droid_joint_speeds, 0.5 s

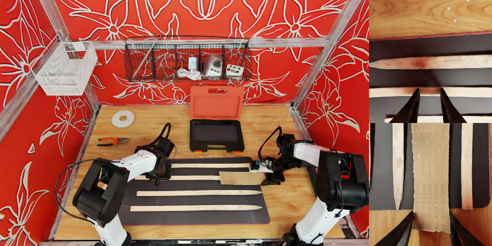R joints -5 102 56 -47 -24 -97, 284 -265 20, 1 41 -91, 100 0 0, 58. L joints -26 98 54 -35 -5 -23, 294 180 20, 20 0 -98, -2 -100 -1, 37. Camera -124 69 875, 65 0 -76, -1 -100 -1

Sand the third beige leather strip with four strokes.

[-0.09, 0.02, 0.03, -0.04, 0.02, -0.09, 0.57, 0.00, 0.00, 0.00, 0.00, 0.00, 0.00, 0.62]
